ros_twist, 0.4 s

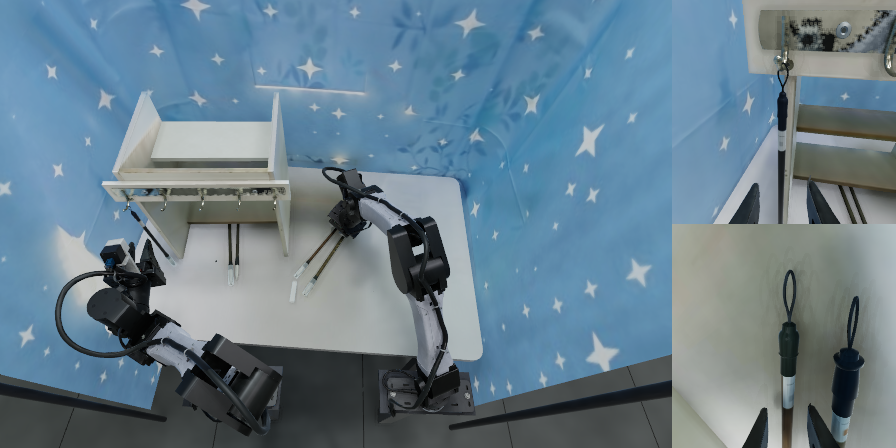R 454 0 18, 21 31 -93, -52 -77 -37, 24. L 251 435 243, 98 21 -1, 21 -98 1, 30. Camera -117 10 947, 53 0 -85, 3 -100 2

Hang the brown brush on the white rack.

right_twist: {linear: {x: -0.097, y: 0.075, z: 0.001}, angular: {x: -0.33, y: 0.24, z: -0.02}}
right_gripper: {position: 0.025}
left_twist: {linear: {x: 0.000, y: 0.000, z: 0.000}, angular: {x: 0.00, y: 0.00, z: 0.00}}
left_gripper: {position: 0.030}
